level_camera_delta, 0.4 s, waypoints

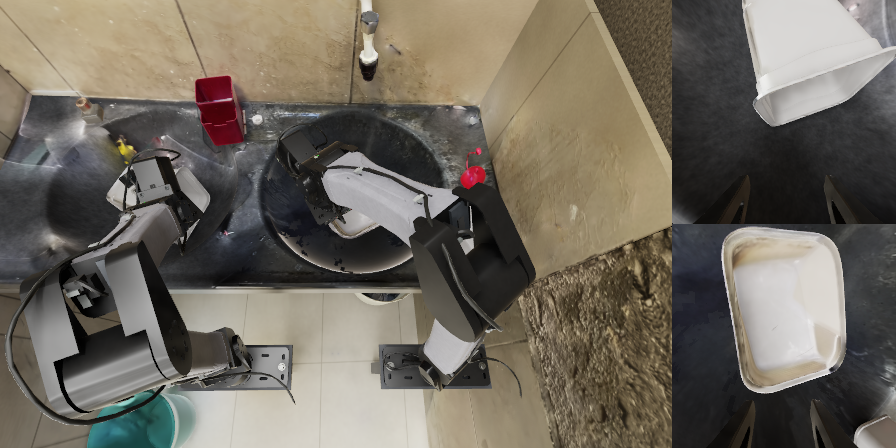R 26 637 328, 21 91 34, 85 -35 40, 41. L -342 667 295, -43 84 33, 65 3 76, 55. Camera 701, 2 92 40, 100 -2 0

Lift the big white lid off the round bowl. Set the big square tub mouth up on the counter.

R456539518502494489493 L465546508508474506494
